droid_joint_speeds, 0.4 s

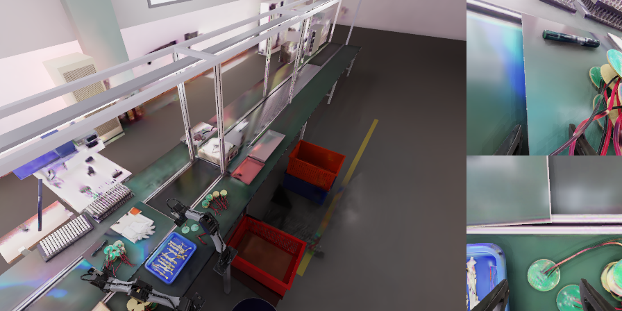R joints -2 110 85 -41 -1 -3, 454 -208 103, 41 1 -91, 1 -100 -1, 72. L joints 21 171 150 -12 33 -2, 696 367 12, 85 -25 -46, -9 -94 33, 48. Camera -429 343 1705, 41 -61 -68, -83 -56 0

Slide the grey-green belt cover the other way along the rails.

[0.00, 0.00, 0.00, 0.00, 0.00, 0.00, 0.22, -0.04, 0.01, 0.03, 0.08, 0.06, 0.01, 0.49]
